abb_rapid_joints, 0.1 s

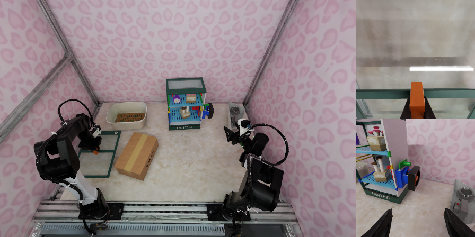R joints -28 82 29 46 -52 -5, 379 -352 189, 91 41 -9, 41 -91 -1, 71. L joints 19 100 72 -61 0 19, 297 409 66, 0 1 -100, 2 -100 -1, 14. Camera -145 -62 880, 64 0 -77, 1 -100 0
T_ROB_R: MoveAbsJ [-27.8,82.5,29.0,46.4,-51.7,-5.1], vmax, fine, tool0;
T_ROB_R: g_MoveTo 71.4;
T_ROB_L: MoveAbsJ [19.2,100.5,72.0,-60.9,0.0,18.6], vmax, fine, tool0;
T_ROB_L: g_MoveTo 13.8;

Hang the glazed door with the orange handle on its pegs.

T_ROB_R: g_MoveTo 72.3;
T_ROB_L: MoveAbsJ [19.2,90.9,75.4,-67.7,2.7,18.9], vmax, fine, tool0;
T_ROB_L: g_MoveTo 0.0;
